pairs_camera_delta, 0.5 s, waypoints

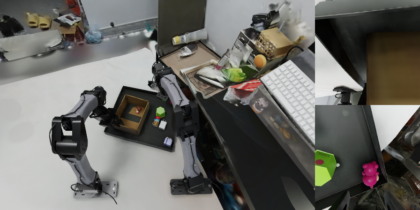R 64 -47 1004, 23 33 92, 52 -84 18, 53. L -213 107 944, 45 57 69, 34 -82 46, 3. Camera 945, 2 -51 -86

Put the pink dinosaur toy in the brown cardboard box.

R: position x=+62 y=+36 z=+63 rotation rx=-6.0 ry=+3.8 rz=-9.5 grip=+1 | L: position x=+0 y=+0 z=+0 rotation rx=-0.1 ry=+0.0 rz=+0.0 grip=-3
